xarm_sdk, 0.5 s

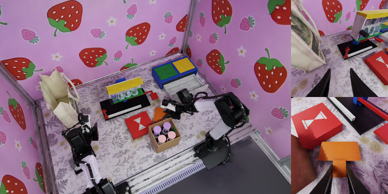R 283 -165 36, 35 62 -70, 83 -55 -6, 30. L 345 268 163, 82 -39 -42, -43 -90 0, 45. Camera -185 196 1096, 50 -24 -83, -43 -90 -1
right.set_servo_cartesian([283.2, -164.6, 36.4, -174.9, -45.1, 53.1])
right.set_gripper_position(268)
left.set_servo_cartesian([345.2, 267.5, 162.8, 179.5, -65.0, -25.2])
left.set_gripper_position(407)

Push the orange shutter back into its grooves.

right.set_servo_cartesian([291.7, -164.0, 81.6, -143.6, -45.5, 15.5])
right.set_gripper_position(167)
left.set_servo_cartesian([345.0, 267.5, 162.6, 179.4, -65.0, -25.1])
left.set_gripper_position(415)
